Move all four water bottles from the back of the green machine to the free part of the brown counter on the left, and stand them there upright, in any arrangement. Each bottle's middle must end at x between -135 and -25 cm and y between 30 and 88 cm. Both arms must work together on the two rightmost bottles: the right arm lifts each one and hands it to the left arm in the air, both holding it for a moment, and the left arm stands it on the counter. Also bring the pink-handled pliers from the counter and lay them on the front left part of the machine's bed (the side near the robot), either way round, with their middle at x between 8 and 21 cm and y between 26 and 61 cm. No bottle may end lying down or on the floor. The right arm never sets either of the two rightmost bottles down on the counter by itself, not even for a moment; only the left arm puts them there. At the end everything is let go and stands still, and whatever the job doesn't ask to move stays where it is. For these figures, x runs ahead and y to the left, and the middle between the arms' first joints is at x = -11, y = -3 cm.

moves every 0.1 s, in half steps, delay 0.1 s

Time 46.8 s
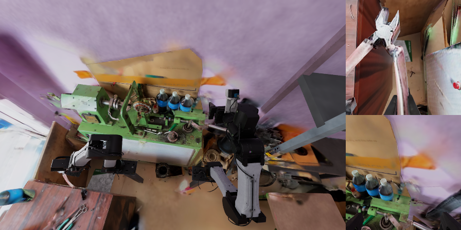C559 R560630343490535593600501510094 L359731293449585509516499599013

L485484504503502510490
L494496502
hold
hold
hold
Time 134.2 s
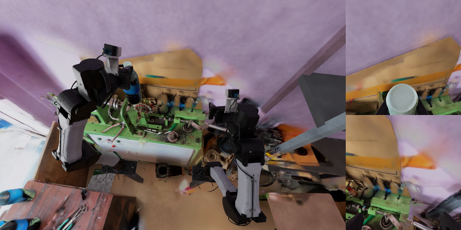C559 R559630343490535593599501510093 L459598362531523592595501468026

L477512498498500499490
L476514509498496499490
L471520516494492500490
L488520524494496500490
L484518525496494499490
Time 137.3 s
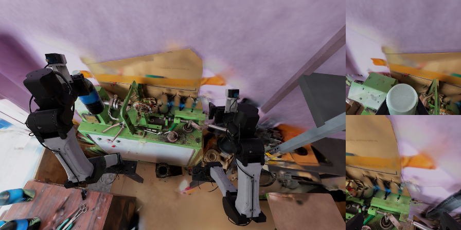C559 R559630343490535593599501510093 L413603357484531594599500517026

L502464491517500501490
L502470485515498502490
L501480487509498502490
L499488496
L497494505
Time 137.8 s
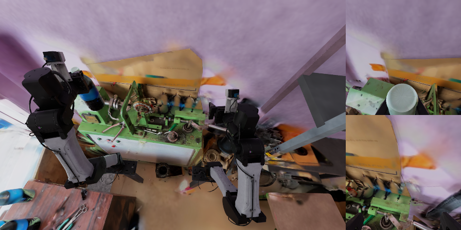C559 R559630343490535593599501510093 L414599355484524596599500517026

L496496507
L496496507
L499494502
L500492500
L499492498
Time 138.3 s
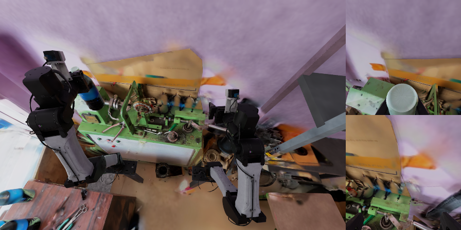C559 R559630343490535593599501510093 L413599356483525595598499518026

L501494498
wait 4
L497502505
L484504511500494500490
L464508521500488500490
L438514532500478500490
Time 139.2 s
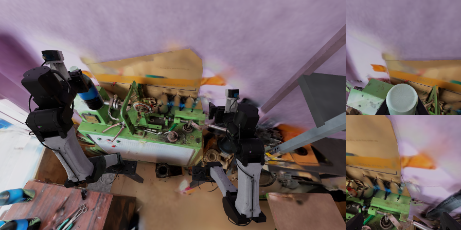C559 R559630343490535593599501510093 L412598356482524595598499519026

L411522544500468500490
L387526547501462502490
L362528541502456501490
L336532530505450503490
L318536510505446505490
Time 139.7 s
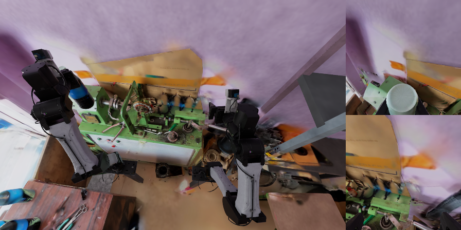C559 R559630343490535593599501510093 L389606363457528586589499545026

L305544487508442506490
L294550457509440508490
L291556422507436509490
L292560389507434510490
L305564356506434513490
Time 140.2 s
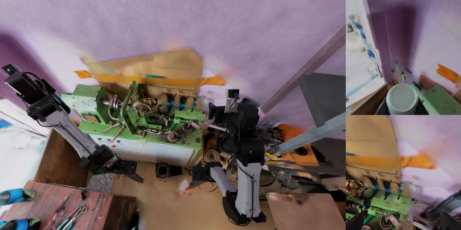C559 R559630343490535593599501510093 L346624353424530558561498580026

L323568326506432513490
L347570300504432513490
L376572284502434516490
L408570273502436516490
L440568269501440516490
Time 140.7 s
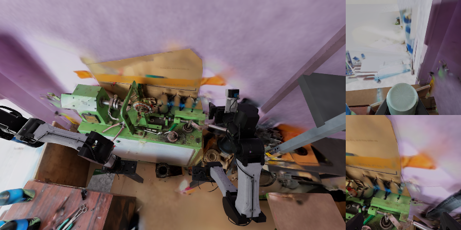C559 R559630343490535593599501510093 L315647311406531516516499599026

L469562276501442516490
L494554290499448517490
L515544311496452516490
L528536334496458516490
L535526361496464516490
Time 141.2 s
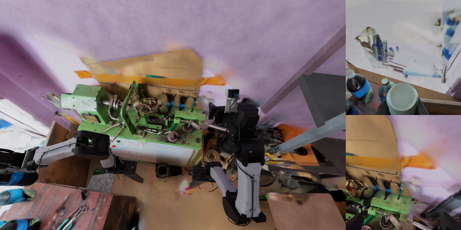C559 R559630343490535593599501510093 L313666267407531478477499597026

L537516388496472514490
L530506416495478512490
L521494448495488512490
L512484476495494512490
L506480492495498510490
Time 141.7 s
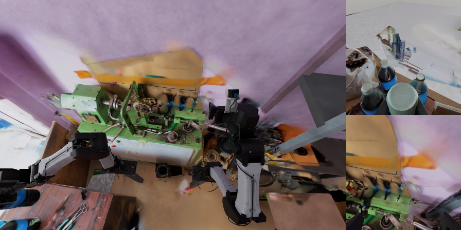C559 R559630343490535593599501510093 L319672250412528463461499592026

L503480497496500509490
L505484496498500507490
L506486498497500505490
L506488500
L504488501
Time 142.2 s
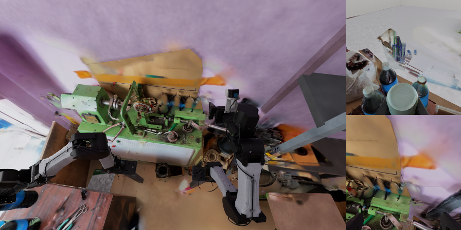C559 R559630343490535593599501510093 L319671250411526463461499592026

L504486501
L504484501497500505490
L502482501497502505490
L502482501497502505490
L502482501497502505490
L504482499497500505490
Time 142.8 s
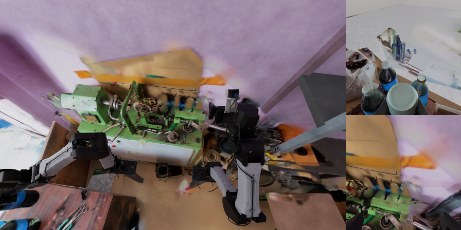C559 R559630343490535593599501510093 L319672250411527463462499592026

L504484499497500505490
L501488498
L499494498
L498496499
L498496499
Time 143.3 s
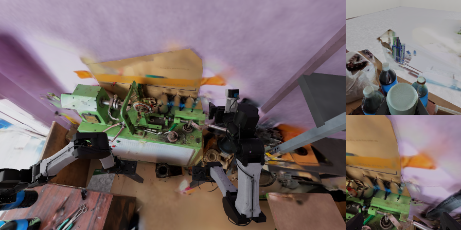C559 R559630343490535593599501510093 L319670250411525463462499592026

L498496499
L498496499
L498496499
L498496499
L498496499
L498496499
L498496499
L498496499
L491526496
L484554494
L476582490
L479576491
L481578493
L486570494
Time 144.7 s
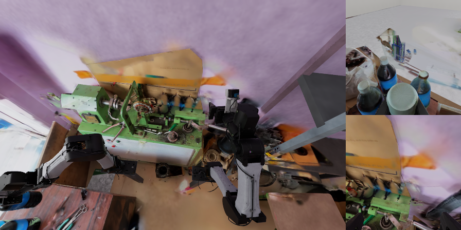C559 R559630343490535593599501510093 L318684250411528464462499592026

L484558494496500509490
L486564496496500509490
L491570496498500507490
L493564498498500507490
L496558499498500507490
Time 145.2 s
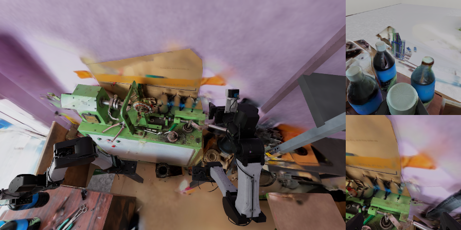C559 R559630343490535593599501510093 L316698249411527464462499592026

L496544499498500507490
L496534499498500507490
L496528499498500507490
L498526499498500507490
L500528500
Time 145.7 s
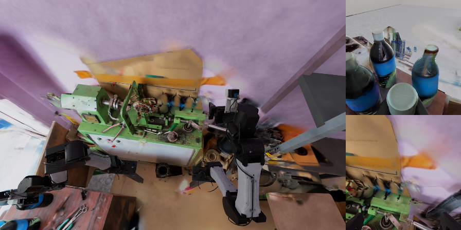C559 R559630343490535593599501510093 L316705249410525463462499592026

L501530502
L502526501500500500536
L502520501500500500536
L502520501501500498530
L512580505511500474500
